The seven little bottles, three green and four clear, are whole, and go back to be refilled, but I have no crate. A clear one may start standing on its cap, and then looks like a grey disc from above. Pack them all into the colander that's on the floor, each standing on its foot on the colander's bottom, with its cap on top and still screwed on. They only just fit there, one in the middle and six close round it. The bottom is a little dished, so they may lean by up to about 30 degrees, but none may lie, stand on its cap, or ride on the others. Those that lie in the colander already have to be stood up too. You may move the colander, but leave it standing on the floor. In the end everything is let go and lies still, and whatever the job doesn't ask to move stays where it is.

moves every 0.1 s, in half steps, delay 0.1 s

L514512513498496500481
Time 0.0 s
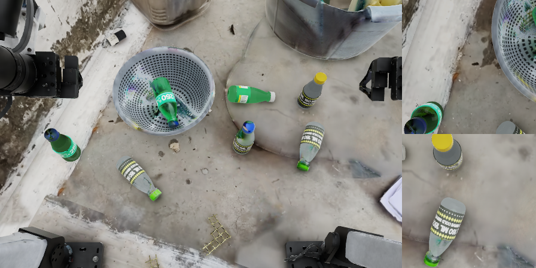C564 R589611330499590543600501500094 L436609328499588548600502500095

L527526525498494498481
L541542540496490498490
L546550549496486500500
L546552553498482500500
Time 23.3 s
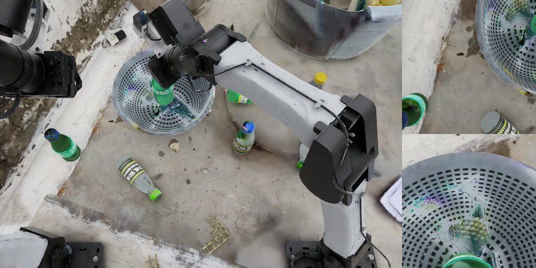C564 R478640361455577544570500572028 L439610327503590543600497498060

L476492505511496511500
L478492504511496509500
L478492504509496507500
L482492504509496505500
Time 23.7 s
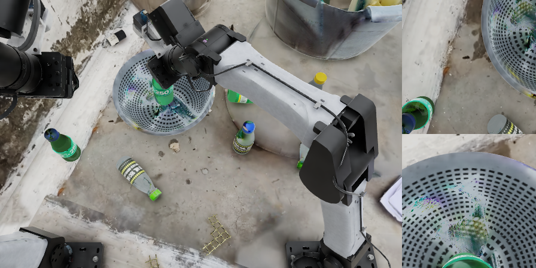C564 R478640361455577544570500572028 L438610328501589545600499498060

L488494503506498503500
L494498503
hold
hold
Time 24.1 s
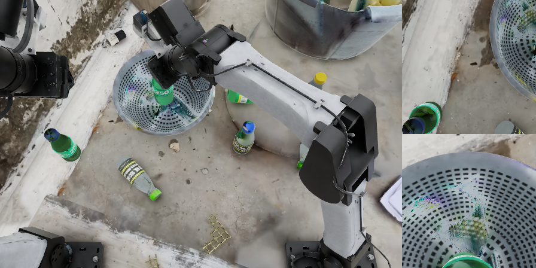C564 R478640361455577544570500572028 L436609328499588548600501499060

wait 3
R500506500
R500512500
R500514500
R500520500
R502526500
R502528500
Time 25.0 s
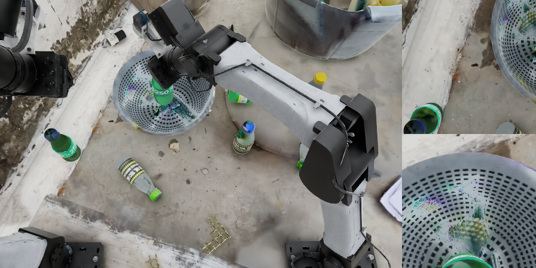C564 R478641361455577544570500572028 L436609328499588548600501500060

R502526500
R500522500
R498522500
R500522500
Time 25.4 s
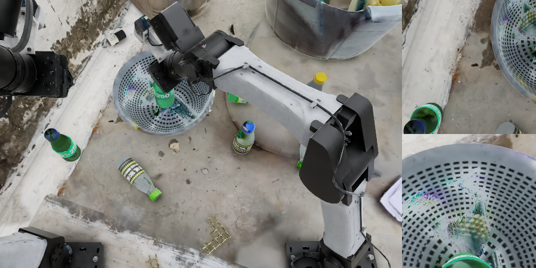C564 R478644361455578543570500572028 L436609328499588548600501500060

R498522500
R500522498
R500522498
R500522500
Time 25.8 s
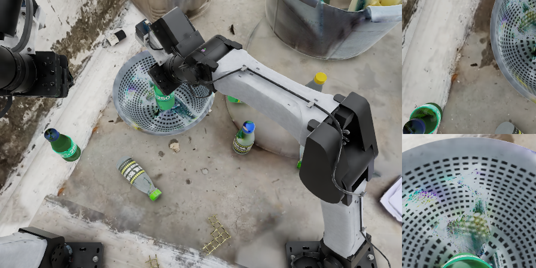C564 R478646361455578544570500572028 L436609328499588548600501499060

R498520500
R498520500
R498524498
R500526498
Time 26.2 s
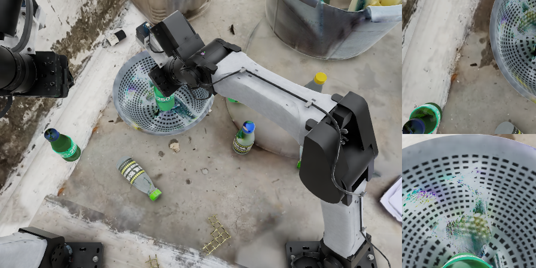C564 R478648361455577544570500572028 L436609328499588548600501499060

R502522498
R500514500
R500512500
R500512498
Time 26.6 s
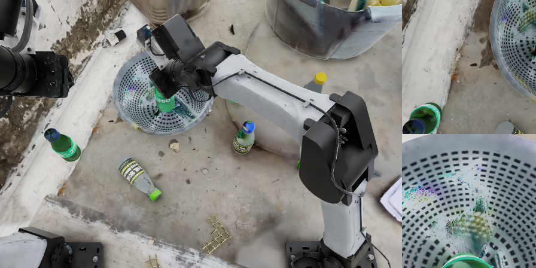C564 R478649361455577544570500572028 L436609328499588548600501499060

R500512498
R502510498
R500506500
hold
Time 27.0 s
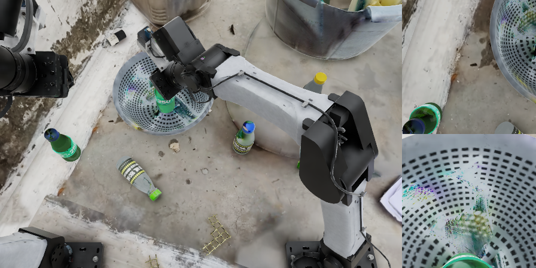C564 R478650361454577544570500572028 L436609328499588548600501499060

hold
hold
hold
hold
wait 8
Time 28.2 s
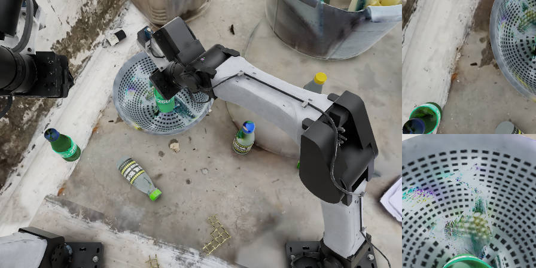C564 R478650361454577544570500572028 L436609328499588548600501499060

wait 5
R502502498500500500514
R502502498500500500514
R502500498502500500509
R496486502
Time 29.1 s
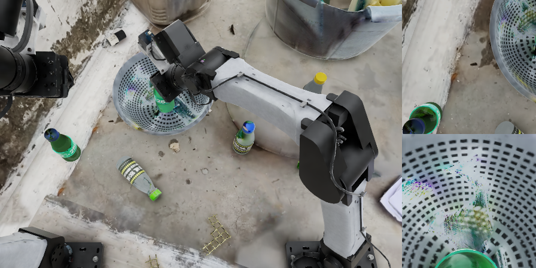C564 R478652360455578543569500572040 L436609328499588548600501499060

R496484504
R496484504
R502464500
R507444493
R515420486 L522504501500502500495
R520394482 L545510503498504500495
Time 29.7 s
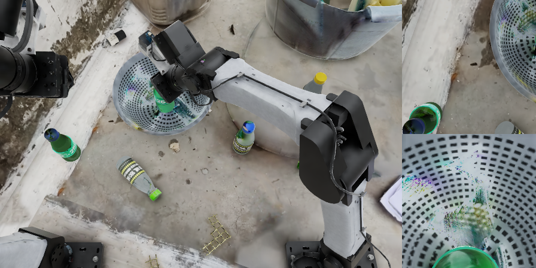C564 R479653360456579543569500572040 L436609328499588548600501499059

R534374482505504506519 L567516504498504500494
R546374481504506504519 L577518507498504500500
R564394477500508502510 L578516509
R578414477496512498500 L578514511504498500500
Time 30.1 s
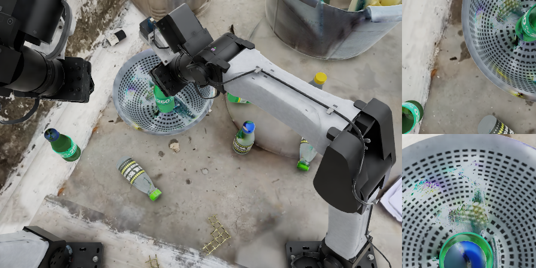C564 R483637356455577544570500572059 L449614327502590543600501492052

R590432480494516497500 L578510513508498499500
R594442481492518497500 L578508513508498497500
R596450477492520497500 L580506513510498497500
R598458475490520497500 L582506513510498497500
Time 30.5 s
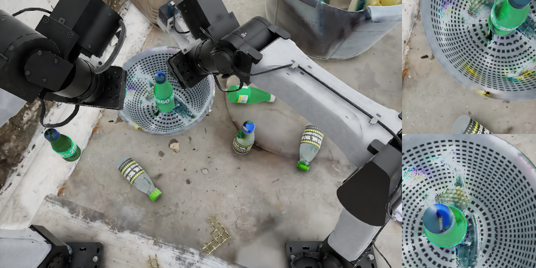C564 R495628355458579546574500567059 L462619327503591541599502488052

R600468473490520497500 L584502513512498497500
R602472474487522495500 L584500513511498495500
R602476472487522495500 L584500513511498495500
R600476473490522497500 L586502510511498495500
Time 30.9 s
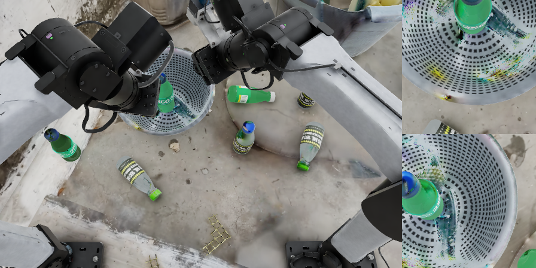C564 R509623353464581546580502559059 L475623327504591541599503485052

R599478469490520497500 L585504508511498495500
R599478469490520497500 L585504506511498495500
R597478469490520497500 L585506506511498493500
R595484467490520497500 L587506506513498492500
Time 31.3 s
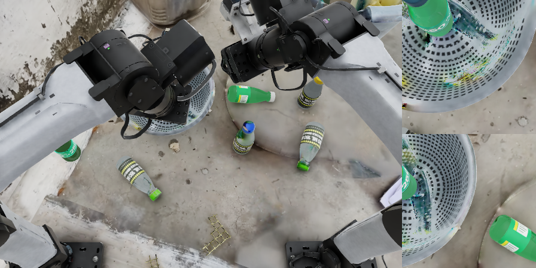C564 R524619351470583547586502551059 L489627326505591541598503482052

R594486463488520497500 L587508504513498492500
R594486461490520497500 L589508502513500494500
R594486461490520499500 L587508502511500493500
R592488459490520499500 L587510502511500493500
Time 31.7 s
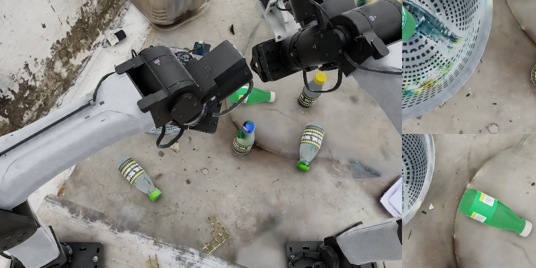C564 R539617348477585548592502540059 L502632324507590543598502479052

R590488458490518499500 L587512500511500493500
R588490456490518499500 L588512498511500495500
R585492454488516497500 L588514496513500494500
R585492454488516497500 L586516494513500492500
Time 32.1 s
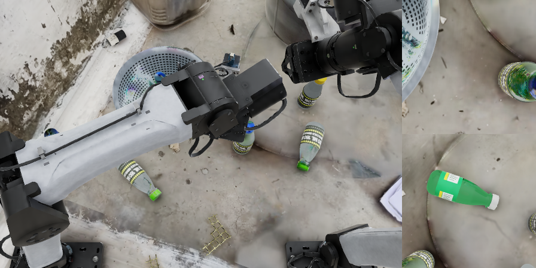C564 R554615344484586548596502528059 L516637323509589544597502476052

R583494454490516499500 L582518493513500492500
R581490452492516499500 L584518494511500493500
R581488451492516499500 L562506499511498493500
R579490449492516499500 L537496504509498495500
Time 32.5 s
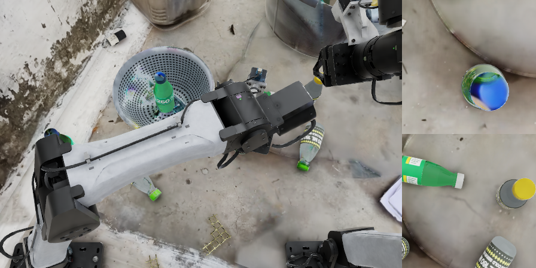C564 R567613341490588547598502518059 L526642321511588545597501474052

R550496460492510501500 L513486507509496495500
R542494463492508501500 L509480507509496495500
R538494463494508501500 L507482507507496495500
R542492465494510501500 L507482507508496497500
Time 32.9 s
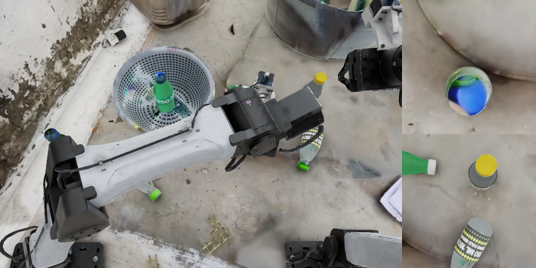C564 R578613336495590544600501509059 L528643321512588546597501474052

R531488470498506500500 L507484505508498497500
R521488471498504502500 L504490504
R517486474500502502500
R519486476500504502500 L500504498
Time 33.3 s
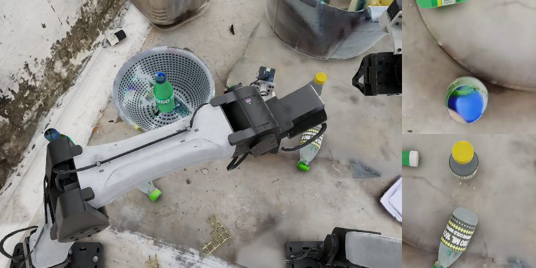C564 R583613334498590543600500505059 L529640322513586549597500475052

R515486476500504502500 L500504498
R514486478 L500504498
R512486479500502502500 L500504498
R512484479500504502500 L500504498
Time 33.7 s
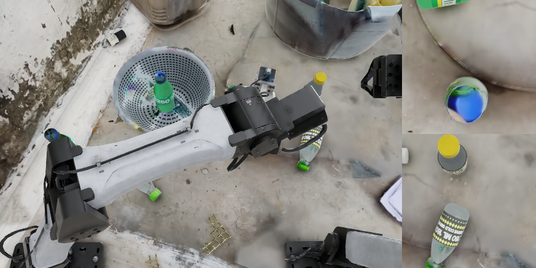C564 R587613333499591542600500502059 L529640322513586550597500475052

R510484479 L500506498
R506482481 L500504498
R500484484 L500504498
R494484487 L498504498
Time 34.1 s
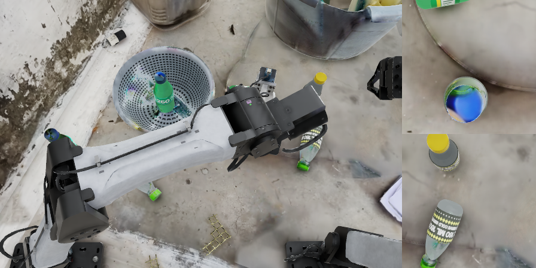C564 R589613332500591542600500500059 L529640322513586550597500475052

R494484487 L498504500
R494484487 L498504500
R494484487
R495486489
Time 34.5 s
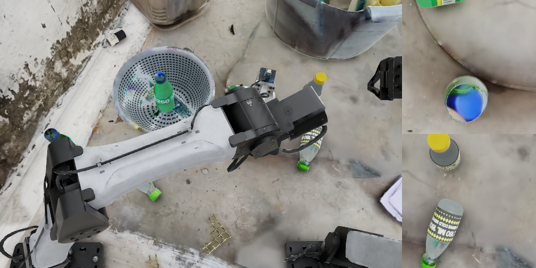C564 R589612331499591542600500501059 L529640321513586550597500475052

R497492492
hold
hold
hold
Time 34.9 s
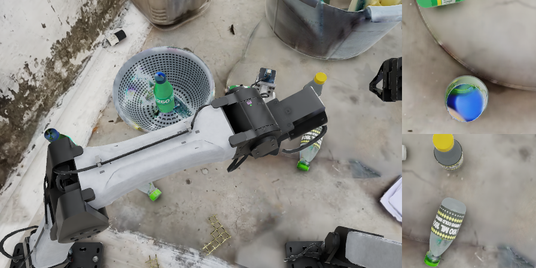C564 R588611330499590543600501501059 L529640321513586550597500475052

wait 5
L504524514
L507544523
L511552527
L512546531
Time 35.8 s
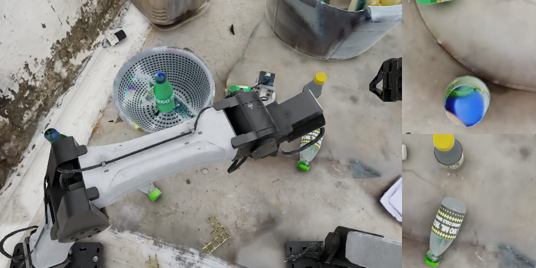C564 R588611330499590543600501501059 L529646323511586549597502475052

L514534531
L513526525
L512520521
L510518517
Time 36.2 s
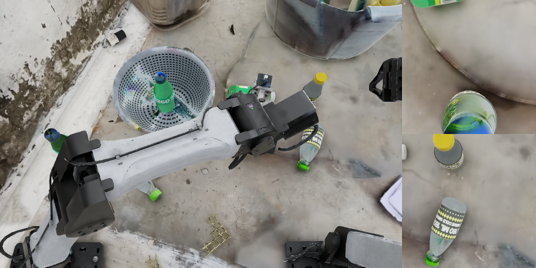C564 R588611330499590543600501501059 L530651326511586550597501476052

L510518513
L508518513
L506518513
L505516511
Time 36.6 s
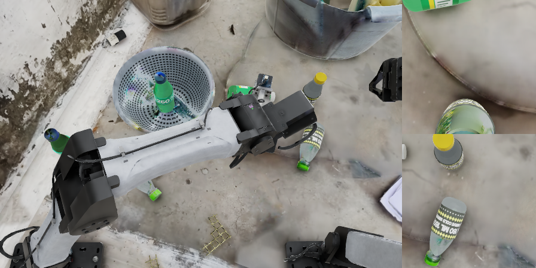C564 R588611330499590543600501501059 L531654328512586550597501476052

L503514510
L503510508498502498495
L503506506498502498495
L503504506498502498490
